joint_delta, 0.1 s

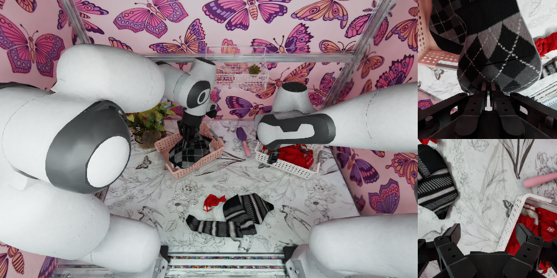R joints 7 -18 12 -156 5 138 -113, 368 -180 195, 0 0 -100, 99 -13 0, 78. L joints -12 -5 -13 -132 6 109 -27, 384 156 237, -25 24 -94, -72 -70 1, 4. Camera -136 61 890, 64 1 -77, 1 -100 0

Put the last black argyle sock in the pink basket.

R528500524491514509515501 L507533505523513510506496
